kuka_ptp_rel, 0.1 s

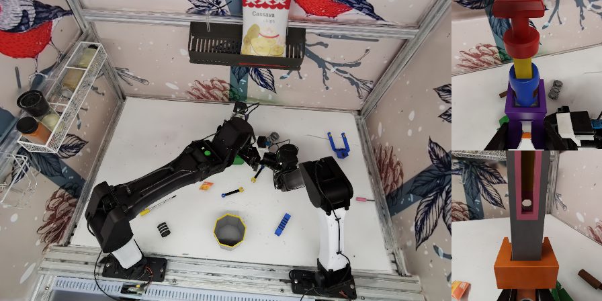R joints 21 131 59 75 -55 2, 421 -7 118, 27 96 2, 96 -27 1, 16. L joints -47 97 87 -23 -29 -17, 394 1 281, 85 -20 -49, -24 -97 -2, 30. Camera -92 14 935, 53 3 -85, 8 -100 1

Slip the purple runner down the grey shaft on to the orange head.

R: GRIP(0.0)
L: PTP_REL {A1 -0.03, A2 0.03, A3 -0.05, A4 -0.01, A5 -0.02, A6 -0.03}
L: GRIP(0.0)
